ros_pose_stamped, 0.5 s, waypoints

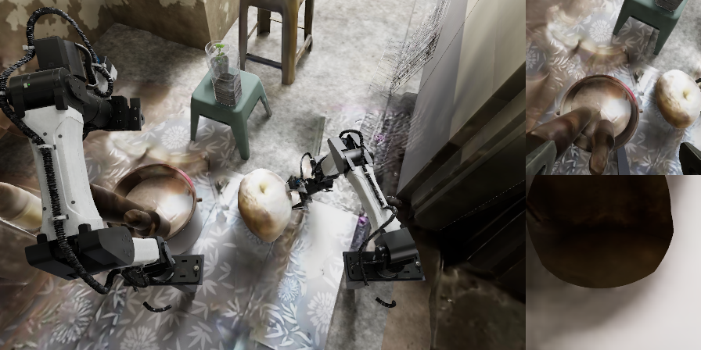R 330 -75 54, -20 84 -50, 97 24 0, 94. L 274 348 649, 49 0 -87, 2 -100 1, 94. Camera -158 30 1188, 47 0 -88, -2 -100 0
right_pose: {position: {x: 0.3303, y: -0.0748, z: 0.0541}, orientation: {x: -0.535, y: -0.681, z: -0.310, w: 0.393}}
right_gripper: {position: 0.0940}
left_pose: {position: {x: 0.2744, y: 0.3484, z: 0.6486}, orientation: {x: 0.968, y: 0.009, z: 0.251, w: 0.001}}
left_gripper: {position: 0.0940}

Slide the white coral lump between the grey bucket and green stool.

right_pose: {position: {x: 0.3193, y: -0.0237, z: 0.0729}, orientation: {x: -0.469, y: -0.694, z: -0.311, w: 0.450}}
left_pose: {position: {x: 0.2744, y: 0.3484, z: 0.6487}, orientation: {x: 0.968, y: 0.009, z: 0.251, w: 0.001}}
